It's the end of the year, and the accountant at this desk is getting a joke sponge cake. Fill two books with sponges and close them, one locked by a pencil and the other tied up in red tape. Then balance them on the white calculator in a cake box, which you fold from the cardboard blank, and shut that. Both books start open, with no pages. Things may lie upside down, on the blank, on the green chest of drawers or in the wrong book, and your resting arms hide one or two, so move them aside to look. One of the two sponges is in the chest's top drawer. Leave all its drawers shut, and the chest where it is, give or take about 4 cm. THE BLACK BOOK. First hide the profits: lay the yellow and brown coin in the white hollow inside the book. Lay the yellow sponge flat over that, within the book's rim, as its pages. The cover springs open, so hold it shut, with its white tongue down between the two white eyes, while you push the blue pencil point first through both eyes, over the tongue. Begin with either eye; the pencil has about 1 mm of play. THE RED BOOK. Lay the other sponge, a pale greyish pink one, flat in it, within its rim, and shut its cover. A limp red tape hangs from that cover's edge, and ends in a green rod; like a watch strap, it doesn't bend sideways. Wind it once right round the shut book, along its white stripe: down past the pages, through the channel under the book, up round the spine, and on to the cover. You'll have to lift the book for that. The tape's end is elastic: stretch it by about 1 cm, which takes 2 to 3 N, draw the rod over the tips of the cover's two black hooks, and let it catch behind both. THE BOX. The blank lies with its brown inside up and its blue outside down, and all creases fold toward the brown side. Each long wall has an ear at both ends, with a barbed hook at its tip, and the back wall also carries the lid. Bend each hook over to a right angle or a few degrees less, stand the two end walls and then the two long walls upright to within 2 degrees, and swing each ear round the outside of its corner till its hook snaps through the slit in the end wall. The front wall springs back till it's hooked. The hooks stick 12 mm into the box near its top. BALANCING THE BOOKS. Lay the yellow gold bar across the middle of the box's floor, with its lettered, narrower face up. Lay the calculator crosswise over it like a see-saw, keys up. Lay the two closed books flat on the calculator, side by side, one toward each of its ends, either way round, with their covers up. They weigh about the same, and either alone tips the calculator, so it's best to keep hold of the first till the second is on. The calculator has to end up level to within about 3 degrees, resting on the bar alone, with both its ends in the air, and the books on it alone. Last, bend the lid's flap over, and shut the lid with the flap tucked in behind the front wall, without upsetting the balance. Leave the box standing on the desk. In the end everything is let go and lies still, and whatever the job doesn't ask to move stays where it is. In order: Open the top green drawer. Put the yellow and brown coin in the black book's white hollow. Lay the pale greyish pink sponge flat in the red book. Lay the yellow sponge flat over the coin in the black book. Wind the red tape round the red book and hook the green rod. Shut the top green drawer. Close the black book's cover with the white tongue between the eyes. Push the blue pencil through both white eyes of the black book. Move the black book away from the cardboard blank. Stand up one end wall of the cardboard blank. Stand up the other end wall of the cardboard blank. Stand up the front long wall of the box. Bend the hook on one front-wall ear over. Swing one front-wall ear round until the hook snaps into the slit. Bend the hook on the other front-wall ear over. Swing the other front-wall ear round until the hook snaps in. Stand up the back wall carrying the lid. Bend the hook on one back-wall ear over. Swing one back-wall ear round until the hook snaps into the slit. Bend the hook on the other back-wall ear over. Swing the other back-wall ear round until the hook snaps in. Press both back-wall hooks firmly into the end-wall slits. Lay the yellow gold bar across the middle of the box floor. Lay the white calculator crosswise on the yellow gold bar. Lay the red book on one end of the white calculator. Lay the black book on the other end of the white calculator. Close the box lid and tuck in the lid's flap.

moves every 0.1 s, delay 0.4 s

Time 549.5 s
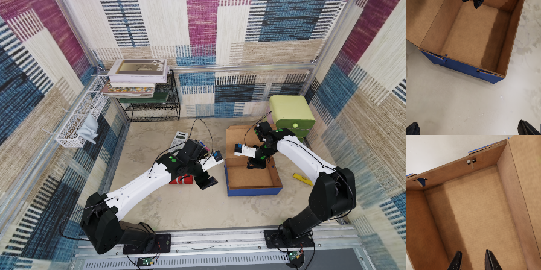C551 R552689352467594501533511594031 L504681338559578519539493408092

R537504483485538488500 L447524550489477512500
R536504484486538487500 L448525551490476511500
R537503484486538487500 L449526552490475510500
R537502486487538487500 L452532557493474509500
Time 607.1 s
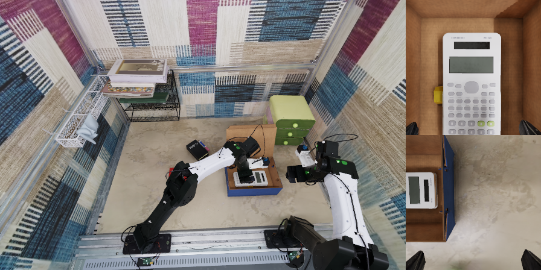C551 R600680335498594534600501503093 L553703349542591502505500400092

L495491501
L494494502
L494494502
L494494502
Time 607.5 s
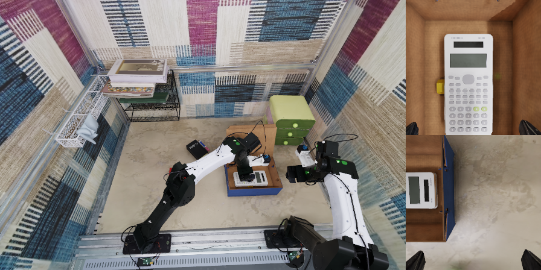C551 R600680335498594534600501503093 L551697347540592501505499400092

L494494502
L494494502
L494494502
L494494502
L494494502
L494494502
L495494502
L496494501
L496494501
L496494501
L496479502503499496500
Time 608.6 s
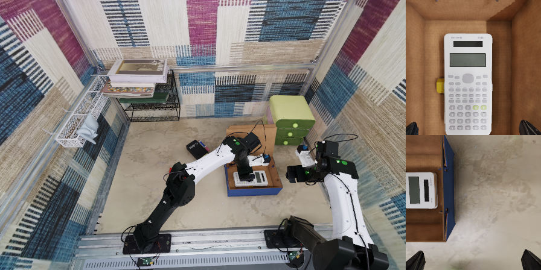C551 R600680335498594534600501503093 L551697347540592500504498400092

L497464502505500492500
L478462501504493496500
L462459501503487500500
R492503501499498499500 L442468498501478503486
R484505502498495497500 L430479499500471505486
R468509506497490496500 L421489495498467507475
R458512509496488496500 L423490497499466506482
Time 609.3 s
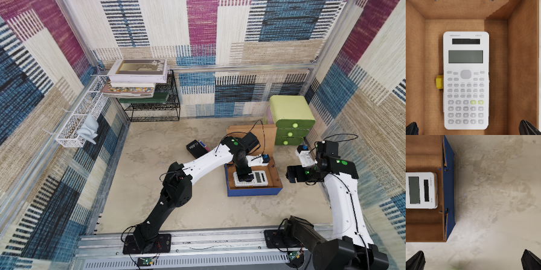C551 R600680335498594534600501503093 L548694346540591501506499400092

R445512513496484496500 L424491497501465505491
R438510516497483495500 L423492496502465505500
R433509517498482495500 L422492494503465505500
R432507519500482496500 L421493493503465504500
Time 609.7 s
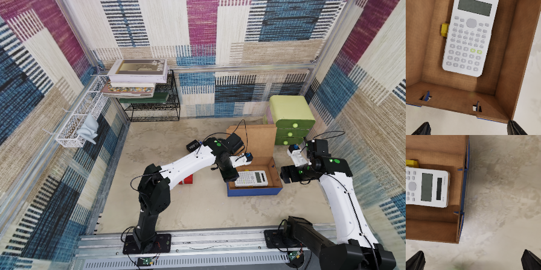C551 R591681336496594533599499516093 L526690341532595506529496404066

R432508519500481497500 L418495490503464505500
R431510518500479498500 L415498487502464506500
R427511516499477500500 L415498485503465506500
R424511514498475501500 L415499484503466506500
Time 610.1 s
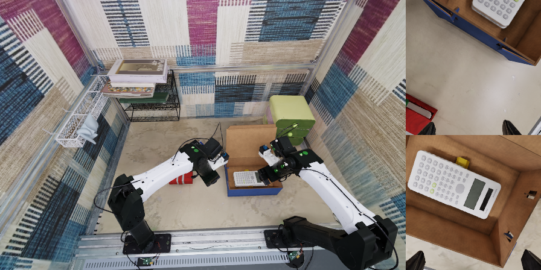C551 R568685339491597524589497545093 L501689336523596513558498419061

R423512513498474502500 L416500483503466505500
R422512511498473503500 L416500482504467505500
R425513509498472502500 L419501481503469504500
R427514507498471501500 L422502479503472503500
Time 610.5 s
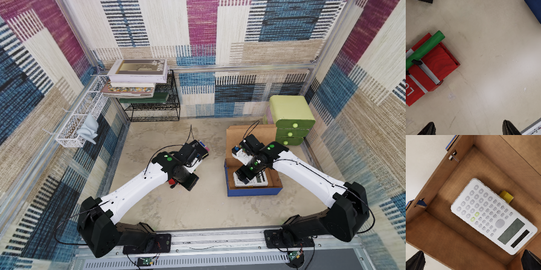C551 R543689343488598518574497567093 L476688331514597521582500443061

R429516506497471501500 L425502481505473501500
R432518503496470500500 L429502481505475499500
R434519502496470500500 L431507484508477499500
R434520501497469500500 L434513488510479499500
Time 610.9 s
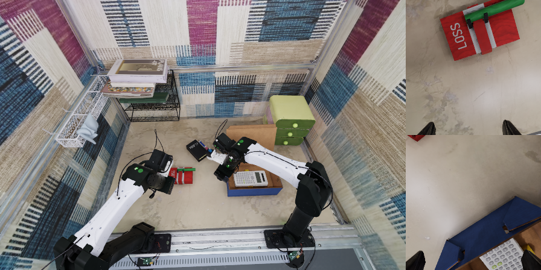C551 R517693347482598511552499586093 L451688327505595530597503476061

R444519499497472500500 L452526493509483499500
R453518497497475500500 L469532500510487499500
R472516494496482498500 L486527506510493500500
R484514493495486497500 L490519508509494501500
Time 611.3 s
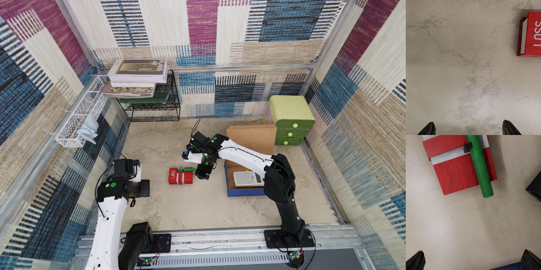C551 R492697351476597506524500597093 L425689321493593536599502515061

R498513491495491496500 L491505510508496503500
R505512490495495495500 L493499509506497502500
R509507493496498495500 L493496505504498502500
R508501498498501497500 L494496501501498502500
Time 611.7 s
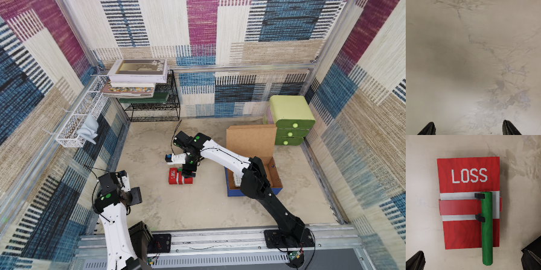C551 R474700354471596502501499600093 L416701317490592539595498531061

R506501499 L495497500
R506504499 L496497500
R506505499 L496496500501499503500
R506504499 L496496500501499503500
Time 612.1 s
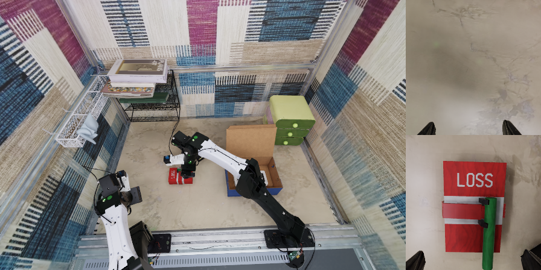C551 R473700353472596499496499600093 L414702319488590542595498532061

R506504499 L496496500
R506504499 L496497499
R506504499 L496497499
R506504499 L495497499
R505503500 L495497499
R505503500 L496497499
R505503500 L496497500
R505503500 L496497500
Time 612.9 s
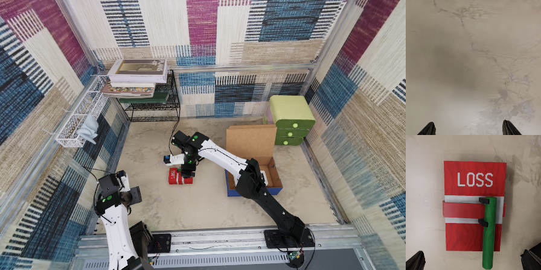C551 R473700353472596499496500600093 L414702319488590542594498533061

R505503500 L495497499
R505503500 L495497499
R505503500 L496497499
R505503500 L496497500
R505503500 L496497500
R505503500 L495497499
R501517501498501497500 L495497499
R498528502498502496500 L496497500
R498529502498502496500 L496497500
R496533502498502496500 L496497500
R494531501498502497500 L495497499
R495524501499502497500 L495497499
R495523500499502497500 L496497499
R496520499499502497500 L496497500
R497520498499502497500 L496497500
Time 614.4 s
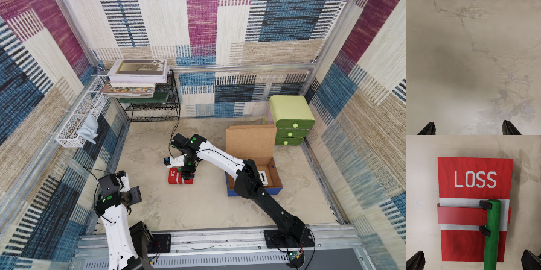C551 R473706353475597498497501600093 L414702319488590542594498533061

R498520498498502497500 L495497499
R499518499498502497500 L495497499
R500515499499502497500 L496497499
R502512498499501497500 L496497500
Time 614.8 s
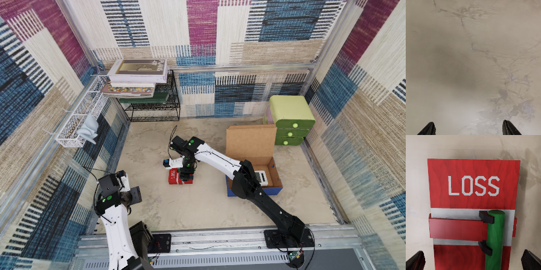C551 R471711354476597498497502600093 L414702319488590542594498533061

R505505497498501497500 L496497500
R506500497498500498500 L495497499
R506500496 L495497499
R505501497 L496497499
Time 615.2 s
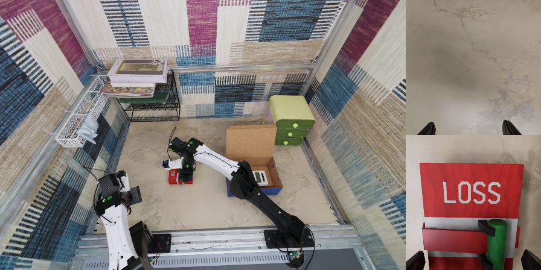C551 R470713354476597498497502600093 L414702319488590542594498533061

R505501497 L496497500
R504499498 L496497500
R504499498 L495497499
R504499498 L495497499
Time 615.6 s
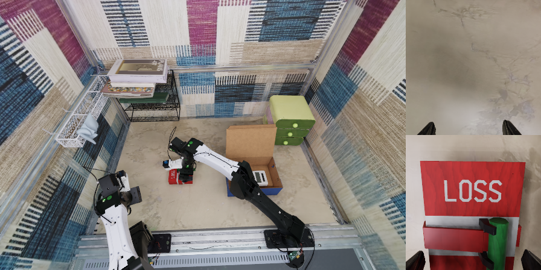C551 R471713354477597497497502600093 L414702319488590542594498533061

R504499498 L496497499
R504499498 L496497500
R504499498 L496497500
R504499498 L495497499
R503498498 L495497499
R502497499 L496497499
R502497499 L496497500
R501498500500501501500 L496497500
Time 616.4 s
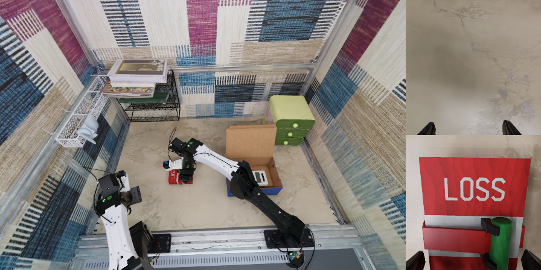C551 R471714353478597497497503600093 L414702319488590542594498533061

R500499501501500502500 L495497499
R501504501 L495497499
R499501503502500504500 L496497499
R497496504503500505500 L496497500
R495493505503500505500 L496497500
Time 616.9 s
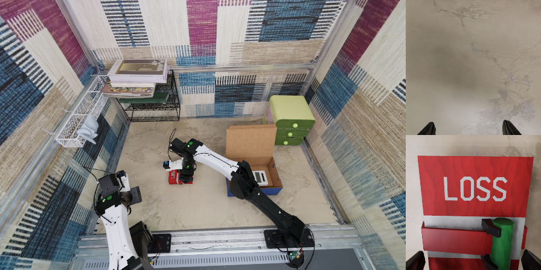C551 R471715353479598496497503600093 L414702319488590542594498533061

R495489506503500505500 L495497499
R497488505502500504500 L495497499
R500492502 L496497499
R502495501500500501500 L496497500
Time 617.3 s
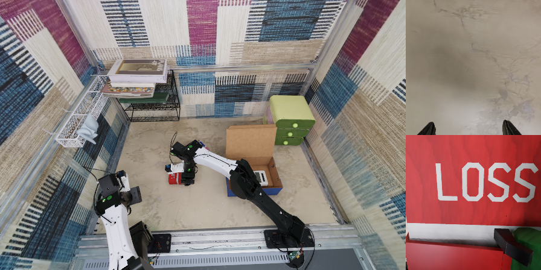C551 R472721352480598495497504600093 L414702319488590542594498533061

R503497500499500500500 L496497500
R502497500 L495497499
R502496500 L495497499
R502497500 L496497499
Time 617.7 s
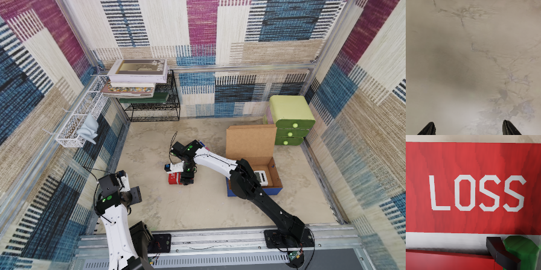C551 R471721353478597497497503600093 L414702319488590542594498533061

R502496500 L496497500
R502496500 L496497500
R502497500 L495497499
R502497500 L495497499
R502497500 L496497499
R502497500 L496497500
R502496500 L496497500
R502497500 L495497499
R502497500 L495497499
R502497500 L496497499
R502497500 L496497500
R502497500499500500460 L496497500
R501496500500500500460 L495497499
R501496500500500500460 L495497499
R501496500500500500460 L496497499
R501496500500501500460 L496497500
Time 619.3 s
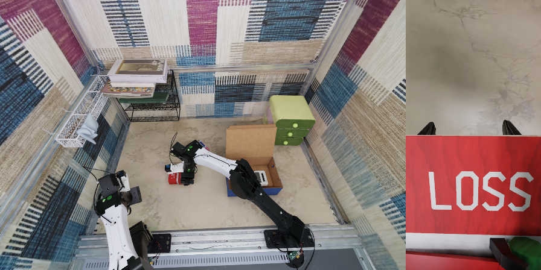C551 R472722353478598496497503600086 L414702319488590542594498533061

R501496500 L496497500
R501496500 L495497499
R501496500 L495497499
R501496500 L496497499
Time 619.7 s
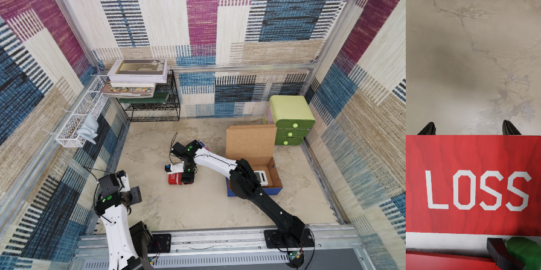C551 R472722353478598496497504600079 L414702319488590542594498533061

R501496501 L496497500
R501496501 L496497500
R501496501 L495497499
R500496501 L495497499
R501496501 L496497499
R500496501 L496497500
R501496501 L496497500
R501496500 L495497499
R501496500 L495497499
R499481501502500503490 L496497499
R498466502504501506490 L496497500
R499446502506503510490 L496497500
R496428505509506514490 L495497499
R493412508513511521490 L495497499
R491407509516516527490 L496497499
R492411508517518531490 L496497500
R487414510517519534490 L496497500
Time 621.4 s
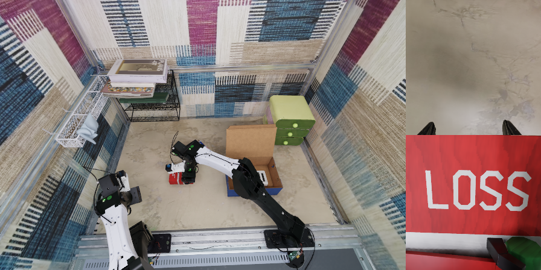C551 R473716351477597497497502600079 L414702319488590542594498533061

R481406512515519534490 L495497499
R478395513512520534490 L495497499
R483394511507521529490 L496497499
R491395507502521524490 L496497500
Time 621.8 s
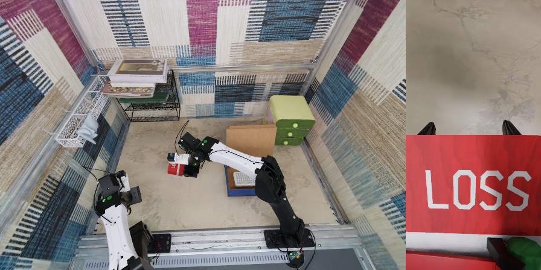C551 R476691351458590512510491599079 L414702319488590542594498533061

R505397500499521520490 L496497500
R520406492496521516490 L495497499
R544443480491521508490 L495497499
R563471472488521503490 L496497499
